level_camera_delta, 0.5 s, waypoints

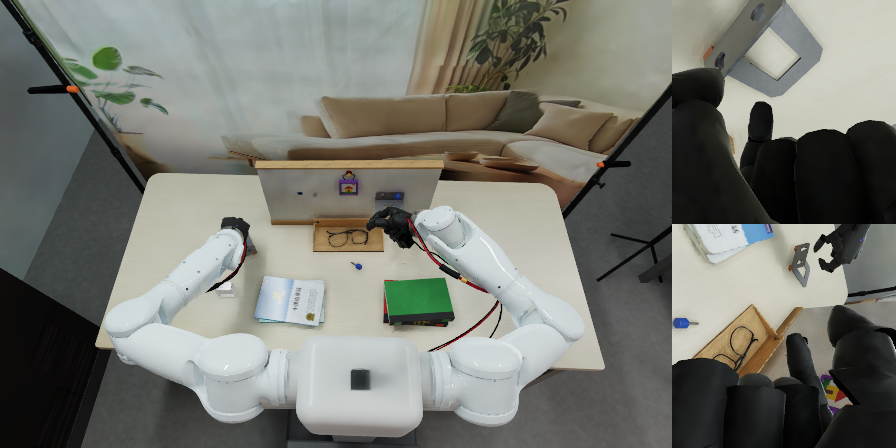R 75 1003 605, -100 6 7, -9 -88 -47, 27, tips -8 -136 190, -5 -168 190, -20 -127 109, -5 -129 101, 11 -124 92. L -335 1184 659, 17 98 2, -43 6 90, 26, tips -24 120 189, -26 154 184, -34 122 110, -15 126 104, -3 128 97. Camera 1277, -2 85 52, 100 2 0

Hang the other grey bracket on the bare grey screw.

R500500500500500500503t500500500i500501500 L495557492499497498504t500500500i500500500
